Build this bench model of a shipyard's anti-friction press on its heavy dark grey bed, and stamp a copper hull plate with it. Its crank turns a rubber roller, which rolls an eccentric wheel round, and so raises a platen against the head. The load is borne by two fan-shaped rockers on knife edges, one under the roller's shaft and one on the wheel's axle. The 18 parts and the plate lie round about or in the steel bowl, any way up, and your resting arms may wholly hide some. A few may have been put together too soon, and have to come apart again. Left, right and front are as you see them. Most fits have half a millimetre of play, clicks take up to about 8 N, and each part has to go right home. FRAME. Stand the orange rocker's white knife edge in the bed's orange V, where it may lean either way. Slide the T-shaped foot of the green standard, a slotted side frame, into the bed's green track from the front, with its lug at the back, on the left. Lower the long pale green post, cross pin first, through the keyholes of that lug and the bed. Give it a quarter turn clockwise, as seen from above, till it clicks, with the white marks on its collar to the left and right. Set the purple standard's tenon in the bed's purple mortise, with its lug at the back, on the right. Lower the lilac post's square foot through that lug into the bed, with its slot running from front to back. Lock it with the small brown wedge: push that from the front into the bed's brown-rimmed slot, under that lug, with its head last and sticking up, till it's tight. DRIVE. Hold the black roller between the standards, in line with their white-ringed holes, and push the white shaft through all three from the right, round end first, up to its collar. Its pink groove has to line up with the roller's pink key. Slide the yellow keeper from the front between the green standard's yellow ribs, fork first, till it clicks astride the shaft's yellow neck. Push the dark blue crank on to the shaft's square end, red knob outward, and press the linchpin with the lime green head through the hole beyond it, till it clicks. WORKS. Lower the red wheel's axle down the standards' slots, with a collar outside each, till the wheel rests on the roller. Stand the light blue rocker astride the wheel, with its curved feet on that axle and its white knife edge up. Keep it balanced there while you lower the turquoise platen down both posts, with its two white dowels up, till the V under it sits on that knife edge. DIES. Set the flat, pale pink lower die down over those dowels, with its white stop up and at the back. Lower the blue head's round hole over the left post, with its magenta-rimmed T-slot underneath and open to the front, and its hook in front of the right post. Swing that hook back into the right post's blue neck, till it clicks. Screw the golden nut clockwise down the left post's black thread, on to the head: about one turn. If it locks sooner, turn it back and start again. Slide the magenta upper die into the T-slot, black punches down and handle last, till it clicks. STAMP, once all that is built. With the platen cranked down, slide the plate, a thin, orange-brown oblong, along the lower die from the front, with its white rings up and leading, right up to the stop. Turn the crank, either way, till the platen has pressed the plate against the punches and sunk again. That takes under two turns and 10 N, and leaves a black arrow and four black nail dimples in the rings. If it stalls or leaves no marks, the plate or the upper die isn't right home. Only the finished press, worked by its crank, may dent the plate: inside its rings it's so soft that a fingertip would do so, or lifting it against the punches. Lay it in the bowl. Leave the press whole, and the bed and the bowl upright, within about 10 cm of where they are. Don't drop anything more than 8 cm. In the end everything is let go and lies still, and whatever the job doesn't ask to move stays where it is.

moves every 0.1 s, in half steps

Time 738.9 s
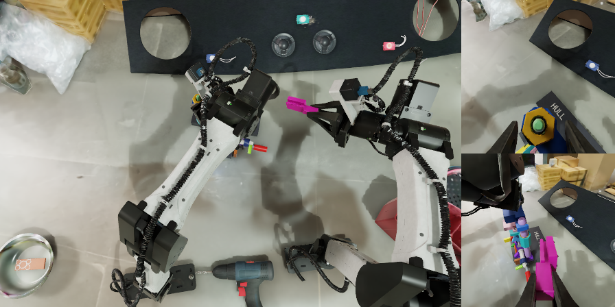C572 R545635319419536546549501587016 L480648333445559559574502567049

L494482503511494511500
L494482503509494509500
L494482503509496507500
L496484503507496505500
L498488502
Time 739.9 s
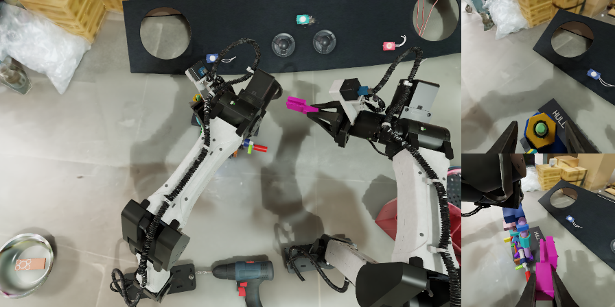C572 R545635319419536546549501587016 L479645334441554560572503569043

L500502500498502498472
L500502500498502498484
L502502500498502498493
L500502500498502498493
L500502500498502498493
L509500511502512496490
L517498524504524497490
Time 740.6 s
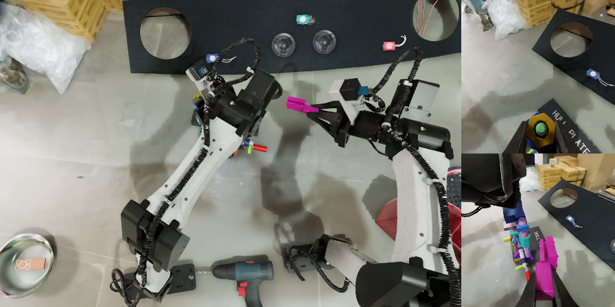C572 R545635319419536546549501587016 L480645334441553561574503568029

L523494525504540497490
L529492526505554495490
L532490522505566493490
L534490520505576493490
L536492517503584494490
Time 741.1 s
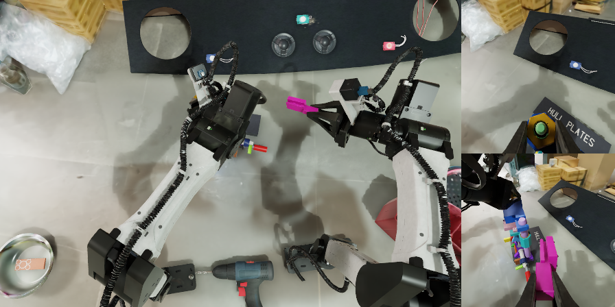C572 R545635319419536546549501587016 L480645334458553574588504547029

L539494513502590496490
L539496507502594498490
L540500499502594498490
L539502493502596498490
L540506489500596500490
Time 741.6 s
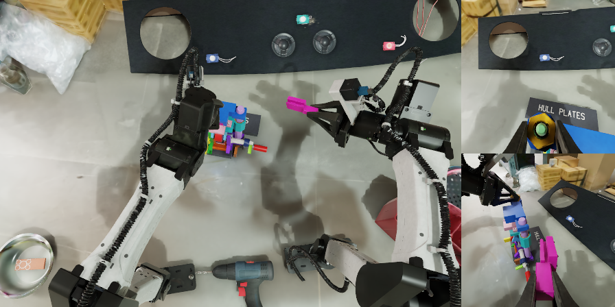C572 R545635319419536546549501587016 L480645334501555584600502497029

L538508483500596500490
L537510476500594500490
L534514472500594498490
L530516467498594498490
L528518465498594498490
